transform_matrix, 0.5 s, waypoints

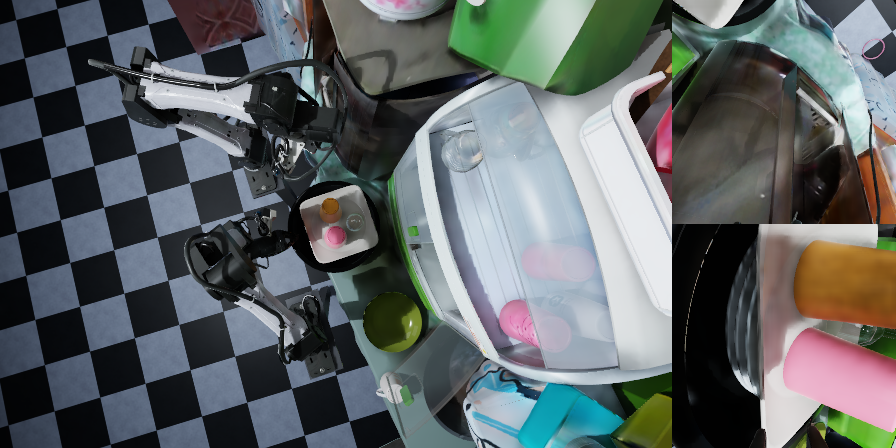R 21 24 147, 77 2 -63, 63 3 77, 17. L 164 218 463, 22 16 -96, -66 75 -3, 20. Camera 130 -69 1233, 3 9 -100, 95 -32 0
right matrix: -0.032 0.632 0.774 0.021 0.999 0.029 0.018 0.024 -0.011 0.774 -0.633 0.147; gripper: 0.017
left matrix: -0.720 -0.660 0.215 0.164 -0.642 0.751 0.156 0.218 -0.264 -0.026 -0.964 0.463; gripper: 0.020

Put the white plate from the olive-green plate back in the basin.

right matrix: -0.017 0.664 0.747 0.014 1.000 0.001 0.022 0.029 0.014 0.747 -0.664 0.153
left matrix: -0.721 -0.659 0.215 0.164 -0.641 0.752 0.156 0.218 -0.264 -0.026 -0.964 0.463
